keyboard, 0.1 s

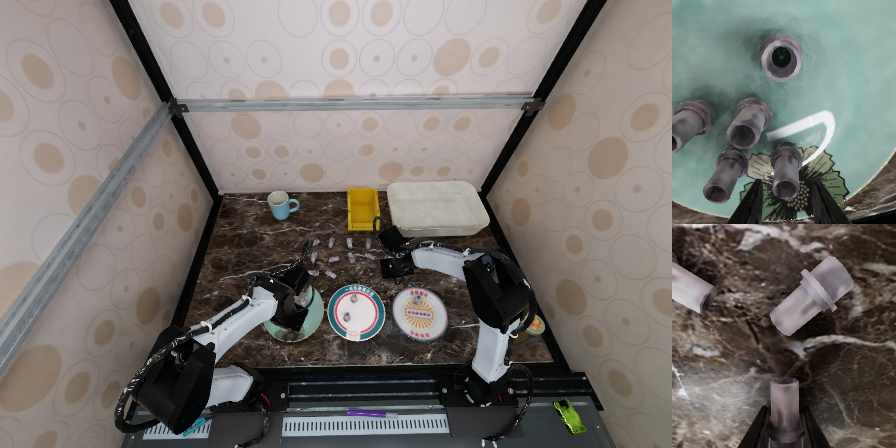R 189 863 469, -4 96 27, 99 0 17, 22. L -132 829 288, 4 100 8, 93 0 -38, 32. Camera 877, 0 78 62, 100 0 0

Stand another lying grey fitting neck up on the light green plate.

R> r2 x7 L> r3 i1 l1 z2
